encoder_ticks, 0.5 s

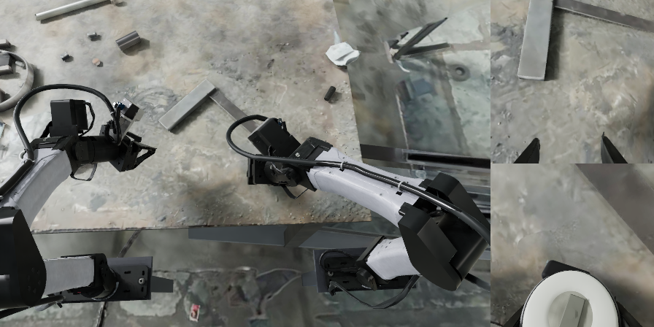R joints 43 89 50 -32 -2 44, 231 -72 57, 22 26 -94, 2 -97 -26, 66. L joints 2 83 42 -25 39 33, 303 208 86, 35 -60 -72, -68 -69 25, 49. Camera -35 -13 881, 34 -2 -94, -4 -100 1
2539,3057,2618,1681,2028,2554,66,2072,2997,2531,1763,2486,2423,49

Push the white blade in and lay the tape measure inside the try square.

2645,3020,2507,1859,2251,2590,55,2213,3095,2603,1590,2471,2766,50
